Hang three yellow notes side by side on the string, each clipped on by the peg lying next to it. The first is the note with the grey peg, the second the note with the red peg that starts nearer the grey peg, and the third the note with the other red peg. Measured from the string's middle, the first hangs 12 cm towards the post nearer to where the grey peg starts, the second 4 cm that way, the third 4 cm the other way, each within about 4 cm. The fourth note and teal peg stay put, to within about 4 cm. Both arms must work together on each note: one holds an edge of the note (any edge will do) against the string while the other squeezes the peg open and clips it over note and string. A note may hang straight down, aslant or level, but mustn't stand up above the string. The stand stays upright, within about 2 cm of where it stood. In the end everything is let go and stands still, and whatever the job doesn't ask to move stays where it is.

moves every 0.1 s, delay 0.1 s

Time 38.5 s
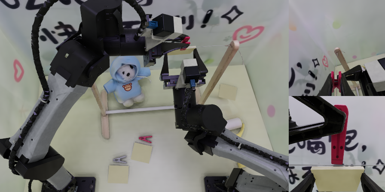C565 R524612337492467594600497507075 L525595330598515514507538408015

R500498499 L500512505
R500497499 L499506503
R501495499 L498503502503501499500
R501497499
R501498499 L499498499
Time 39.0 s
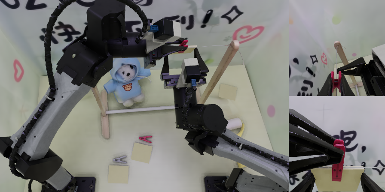C565 R524610337493466594600498507075 L525600332598516514507538408015

L499498500
hold
L499498500
hold
hold
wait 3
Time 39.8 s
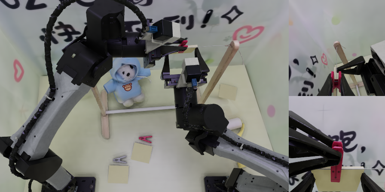C565 R524610337493467594600497506075 L525600332598516513506539408015

hold
hold
hold
L500498500500500499534
L500498500500500499534
L500499500500500499521
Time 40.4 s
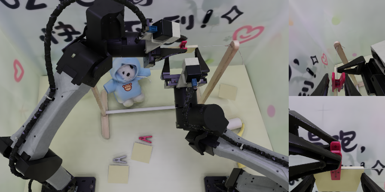C565 R524610337493467594600497506075 L525600332598515513507539408047

hold
L501501498
L501503499
L501504500
L502504500
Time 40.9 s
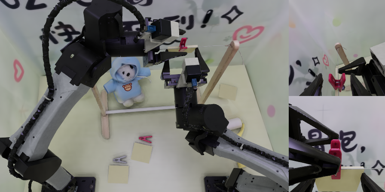C565 R524610337493467594600497506075 L525599332598514514507540409048

L501503500
L501503500
L501503500
L501502500
hold
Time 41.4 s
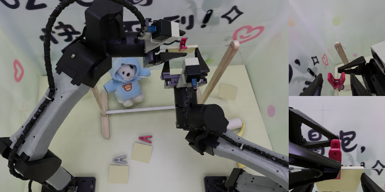C565 R524610337493467594600497506075 L525599332598515514507539408048

hold
R500500500500500500514
R500500500500500500509
hold
hold
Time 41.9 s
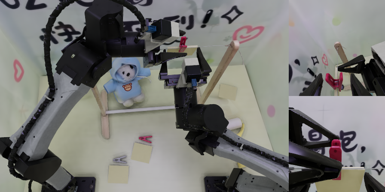C565 R524610337493467594600497506084 L525599332598515513507539408048

hold
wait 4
R503504492500501501500 L496496497498499502500
R506508484500503502500 L492492494497499503500
R499524473496498501500 L489486480497499503500
R491540467491493499500 L489485469498498503500
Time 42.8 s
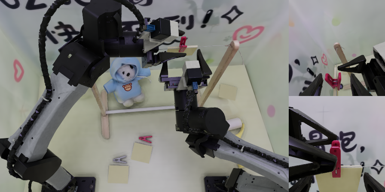C565 R524611332493467594600499507084 L523596330598515513507539408048

R482554471484486498500 L472506461494497509500
R475560477478481498500 L454518455492496513500
R474565483474480497500 L437532460490493517500
R471570484471479495500 L430540469489491518500
R468577483469479492500 L431551479486487521500
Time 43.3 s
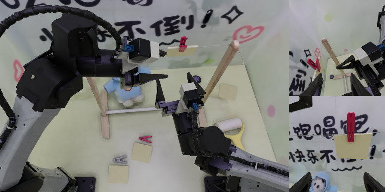C565 R518625321473486595596504528084 L507599313595527515507531405048

R467581481467480490500 L434559483484486523500
R469580479464482490500 L437563487483484525500
R472575476463485491500 L437565490482481526500
R476570475461489491500 L438566492482481526500
R480572474460491490500 L439565493482481526500
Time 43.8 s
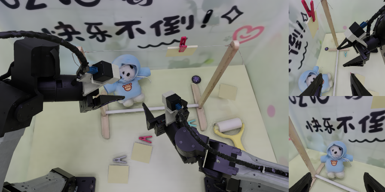C565 R507648313453525584588510546084 L483618309580554527522515404048

R487569474459496490500 L445560495483484524500
R491566473459499491500 L451554496484486522500
R494560472459503491500 L461544496487490518500
R496557472460505491500 L467537496489492514500
R499553473461509490500 L476526496492495510500
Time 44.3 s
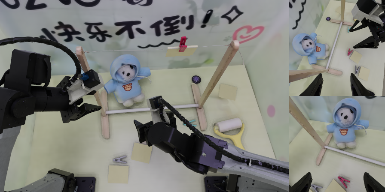C565 R501666305455564562588522541084 L466635309560574528539504408048

R502552473461512489500 L481519496494496508500
R505550475463515488500 L488512496496498505500
R507549476464517486500 L492509496497499504500
R508547477465520485500 L494508495497500504500
R509545478467522484500 L495506495498500503500
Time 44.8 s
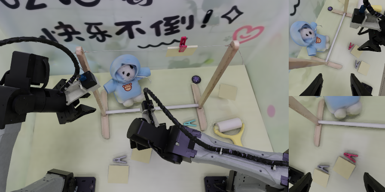C565 R497681297471589534595524519084 L463638309557578528542502409048

R510545480469523484500 L495506495498500503500
R510545481471523483500 L495506495498500503500
R508546485475522484500 L496505496498501503500
R506548488478520486500 L497503497
R508547491484515488500 L498502498
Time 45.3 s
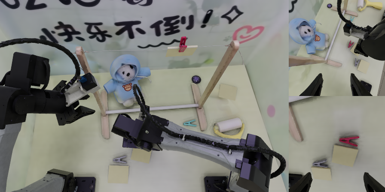C565 R495695292489599509599512489084 L462640308555579526541502409048

R509545494488511490500
R511537496493507491500
R514533497495505492500
R516527497496503492500
R516522497496503492500
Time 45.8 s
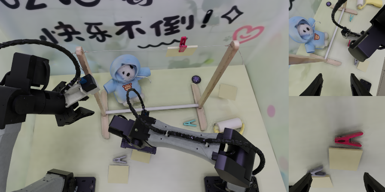C565 R495704291494600502598506482084 L461640308554580526541502409048

R514518498497503493500
R514517498497503493500
R515517498497502492500
R515517498496502492500
R514515498497502493500
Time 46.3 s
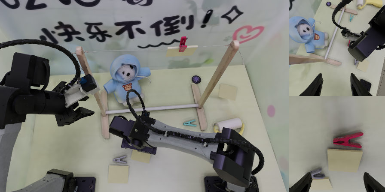C565 R496707291496600501598504481084 L461640308554580526541502409048

R511510497498501495500
R507503497499501497500
R502499499
hold
hold
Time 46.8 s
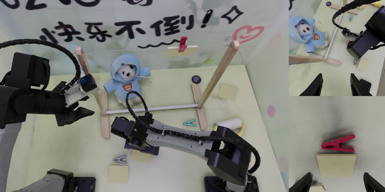C565 R499709291501600499598499479084 L461640308554580526541501409048

hold
R498499500
R498499500
R498499501
R498499501
R498499501
R498499501
R495503502500500501510
R492508503501500502510
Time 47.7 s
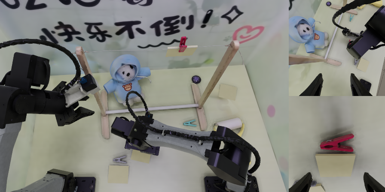C565 R499709291501600499598499479087 L461640308554580526541501409048

R493514503501499502506
R495519502
R499517501500500501500
R502516499
R502513499
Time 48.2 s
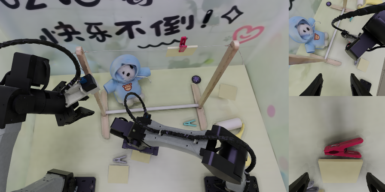C565 R497714291500600500598500479092 L461640308554580526541501409048

R502511499
R503511498
R504512498499499498500
R504510498
R503508498
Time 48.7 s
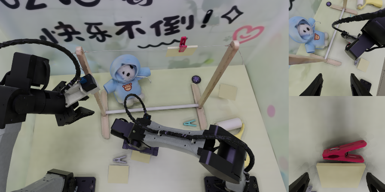C565 R497716291500600499598499479092 L461640308554580526541501409048

R502505498
R502504498
R502504499
R502504499
R502504499
R502503499
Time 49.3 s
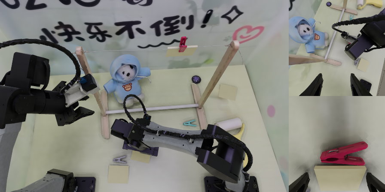C565 R497717291501600499598499479092 L461640308554580526541502409048

R501502499
hold
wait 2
R500500500500500500495 L500500500500500500495
R500500500500500500495 L500500500500500500495
R501500500500500500492
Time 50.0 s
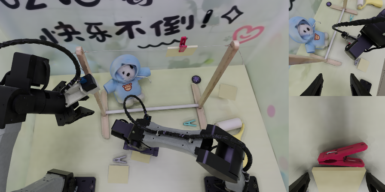C565 R498717291501600499598499479088 L461640308554580526541502409044

R501500500500500500492
R501500500500500500492
R502500499500500500492
R502499499500500499492
R503499499500500499492
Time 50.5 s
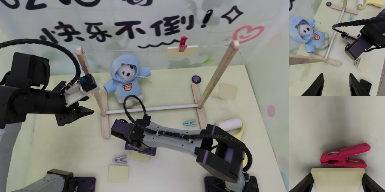C565 R497718291500600500598500479075 L461640308554580526541502409044

R503499499500500499492
R503499499500500499495
R503499499500500499495
R508490497499500497506
R513481495498500494500
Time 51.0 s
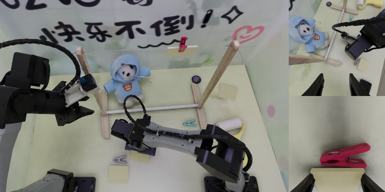C565 R497718291500600499598500479075 L461640308554580526541502409044

R517463496498500495500
R516445498499499497500
R520429504502499504500
R526420509505499508500
R542423511507501509500 L501503502503500504500
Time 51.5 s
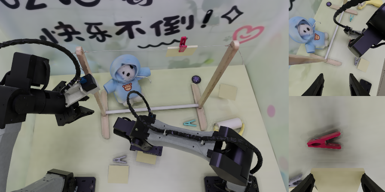C565 R506702290504600498598495480075 L461640308554580526541502409044

R552431511507502507500 L503506504506501508500
R562444510508504503500 L511514500508505513500
R564451511508505502500 L517522494509508518500
R567457513511506501500 L526533488505511522500
R568459515513507501500 L532540487501513525500
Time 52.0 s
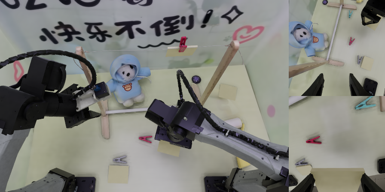C565 R529679294497600506596505472075 L469645305547585525527513405044

R569461518515508499500 L537549491496512527500
R569464522516508497500 L540557495492511528500
R562470525515506494500 L538563500491508529500
R556475526513503491500 L537562501492506528500
R543479525510501491500 L534560504496504527500
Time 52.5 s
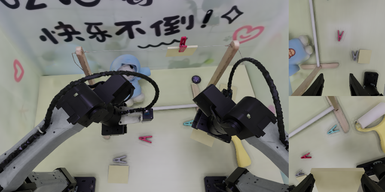C565 R556667301503598521591507459075 L488667300519598503501503400044

R533480526509499492500 L534557505499504526500
R521480524509499495500 L531559505502504526500
R513482522508500497500 L529561506504504526500
R505486517507500499500 L522559504505503523500
R501488514506500500500 L517554503506503519500
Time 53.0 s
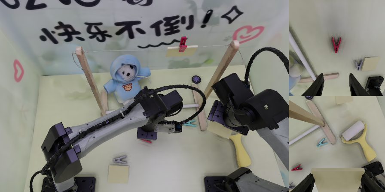C565 R566664307511597523591500457075 L505693301489599499492498400044

R499488512506500501500 L508543501505503514500
R499488512507500501500 L505535500505502511500
R498488512507500502500 L498525499503502508500
R498488511507501502500 L494519498502501508500
R498489510506501502500 L491512498502501507500
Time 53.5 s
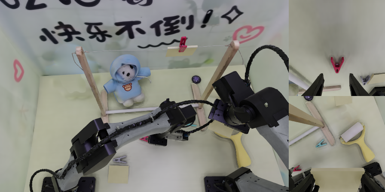C565 R567663307512596524591500458075 L510707301480598501489499401044

R499493507505501501500 L489509497501501507500
R499497505503500501500 L488507496501501508500
R499499503 L487507495501501508500
L486507495501501508500
L486507495501501508500
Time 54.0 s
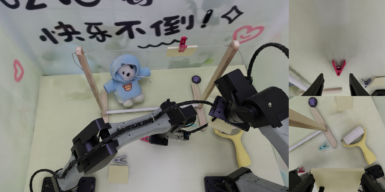C565 R566662309511595528591502458075 L510708301480598502489500401044

L488506496500501507500
L491503498500500505500
L493501498500500504500
L495499499
L497499499
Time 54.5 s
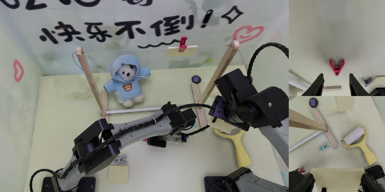C565 R566662310511595528591502458075 L507710300474597503489500401044

L498499499
hold
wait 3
L501503501
L502506503500500498500
L502512502
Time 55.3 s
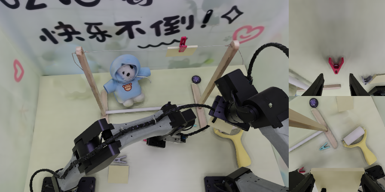C565 R566661309511595529591503458075 L506710300473596502489499401044

L503517502
L505516502
L506514503
L506511503
L506510503500500498500
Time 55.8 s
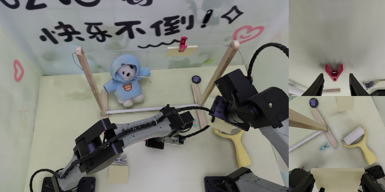C565 R566661309511595529591503458075 L505715299472596502489499401044

L506509503
L505509502
L506505503
L506503503501500497500
L505502502
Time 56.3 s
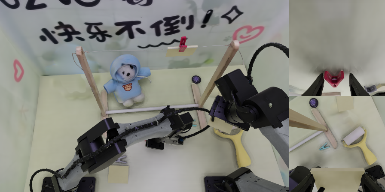C565 R566661309511595529591503458075 L506717299471596502489498401044

L504502502
L504502502
L504501502
L504501502
L503500501
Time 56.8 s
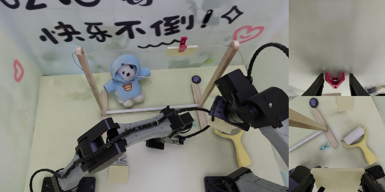C565 R566661309510595529591503458075 L506717300473596502489499401044

hold
hold
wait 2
L500500500500500500495
L500500500500500500495
L500500500500500500492
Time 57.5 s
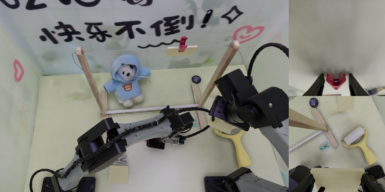C565 R566661309510595529591503458075 L507717300473596503489499401040

L500500500500500500492
L500500500500500500492
L500500500500500500492
L500500500500500500492
L500500500500500500492
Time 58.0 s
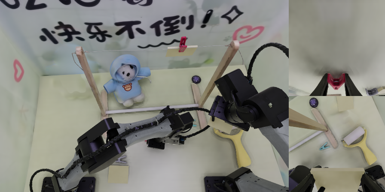C565 R566661309510595528591503458075 L507717300473596503489499401026

L500500500500500500492
L500500500500500500492
L500500500500500500492
L500500500500500500492
L500500500500500500493
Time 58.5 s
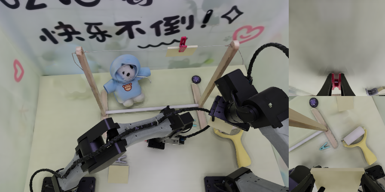C565 R566661309510595528591503458075 L507717300473596503489499401015

L500500500500500500494
L500500500500500500495
L500500500500500500495
L496490497498500502506
L492480495497500503500
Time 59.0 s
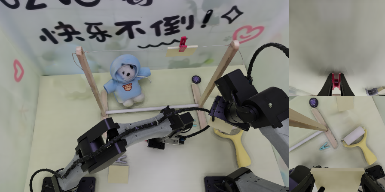C565 R566661309510595528591503458075 L506717300473596502489499401015

L495462493495499500500
L502446493494498494500
L510427494493496483500
L512413495492494473500
L510405495492493468500
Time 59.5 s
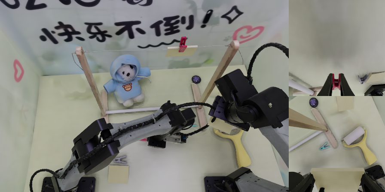C565 R566662309510595528591503458075 L508702299482598496492495400015

L508405495492494465500
R497495504506500500500 L508408493493497464500
R494491507511499501500 L508411492495499464500
R488482512520495502500 L509410492498501463500
R482474515528492502500 L510408492500503461500
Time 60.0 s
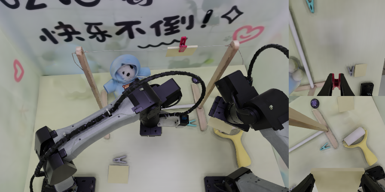C565 R565660309509594534592506460075 L510669299524597492497493400015

R474466520534489502500 L509405493504505460500
R469460524537487502500 L509403495506506459500
R464456528539486500500 L509401497510507459500
R460454531539485498500 L508400498513507459500
R455453532539485494500 L505399500517508460500
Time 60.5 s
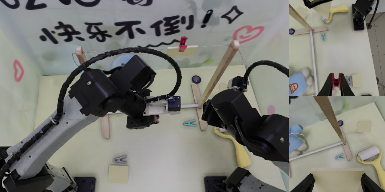C565 R553650313495574567598518487075 L510638299562579497494501400015

R452451533539486492500 L502398502520508460500
R447450531539488490500 L498400507522507462500
R444450530539490489500 L496404510524506464500
R443450525538494491500 L494413512524505468500
R445450519536498494500 L492420513524505472500
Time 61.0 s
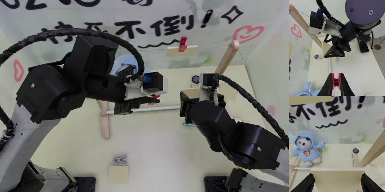C565 R532639321485543589599502515075 L509610305586550509497523403015

R452451513533501499500 L491431515522505477500
R458454509531504503500 L491439517520505481500
R469459506527506507500 L495454520516504486500
R474461504524508510500 L497468523512504490500
R481463502522508513500 L498476522509503492500
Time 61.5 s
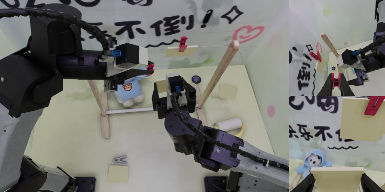C565 R515630324485513598598491516075 L505594314593532517503538408015

R485465501520508514500 L497479519509503493500
R487468500518507514500 L497480512508503494500
R487468499517506513500 L497481509508503495500
R487469499517504512500 L497482505507503495500
R487471498518502511500 L497485503506502496500
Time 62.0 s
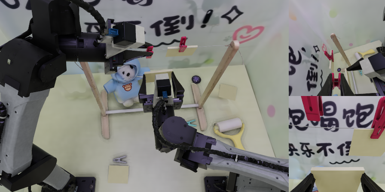C565 R508623326492492599600497508075 L504592323594529518505541409015

R488473499517501509500 L497487500505502496500
R488474499517500507500 L498487498506502496500
R488476499515499505500 L498487497506503496500
R489476500514498505500 L498487496506503497500
R491478500511498505500 L498486496506502496500
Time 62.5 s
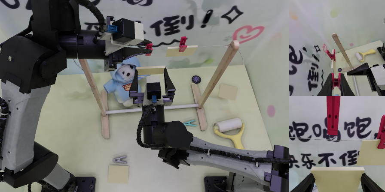C565 R503620327495477597600497505075 L504592324594529518505541409015

R491480500509497505500 L498486496506502496500
R494483500506498505500 L499488497505502497500
R495486500505498504500 L498489496504501497500
R496488500504498504500 L498490496504501498500
R496489500504498503500 L499494498
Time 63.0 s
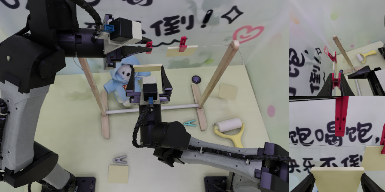C565 R502618327494473596600499505075 L504590324595526517504544410015

R495490500504498503500 L498496498
R495490500504498503500 L499497498
R496491500503498503500 L499497498
R498494499502499502500 L499497498
R500496500 L499498499
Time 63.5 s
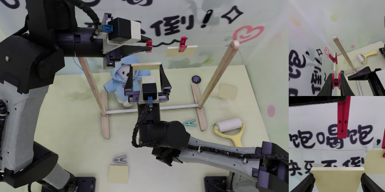C565 R501615327494470595600501507075 L504589323595525517504545411015

R500499500
hold
L500502500
hold
L500502500
L500502500
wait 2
L500502500
R499500505501500500500 L499503501
R499500509502500500500 L497503502
R498499515505500501500 L497505504
